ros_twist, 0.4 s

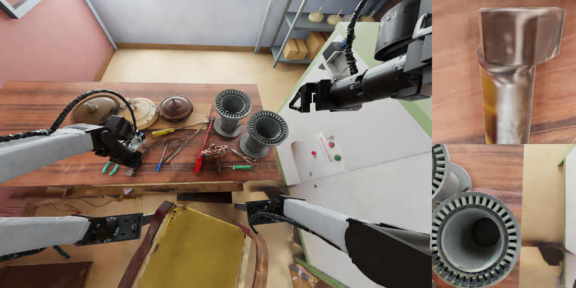R 279 -353 316, 46 1 -89, 0 -100 -2, 93. L 240 252 20, -4 0 -100, -33 -94 1, 23. Camera 53 -57 588, 41 -8 -91, -9 -99 5

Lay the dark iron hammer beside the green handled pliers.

right_twist: {linear: {x: 0.000, y: 0.000, z: 0.000}, angular: {x: 0.00, y: 0.00, z: 0.00}}
right_gripper: {position: 0.093}
left_twist: {linear: {x: 0.002, y: -0.002, z: -0.001}, angular: {x: -0.02, y: -0.01, z: 0.02}}
left_gripper: {position: 0.037}
